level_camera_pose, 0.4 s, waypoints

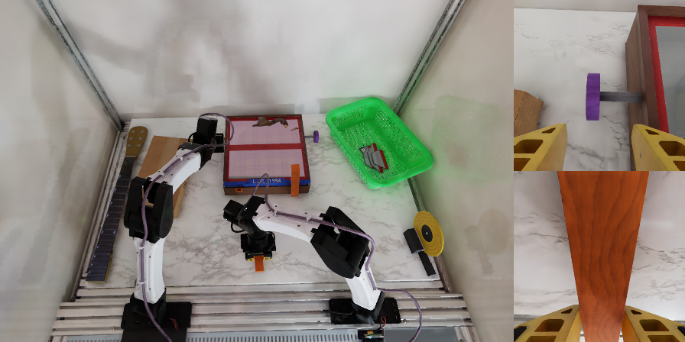R -6 947 260, 2 96 -27, 100 1 8, 25. L -176 874 676, -1 67 75, 100 -1 3, 40. Camera 986, -1 85 52, 100 1 0
R498737315502596473600501508025 L456718419499567575600499503040

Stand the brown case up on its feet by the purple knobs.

R501726314505596472600497508014 L455727425500569573600500500040
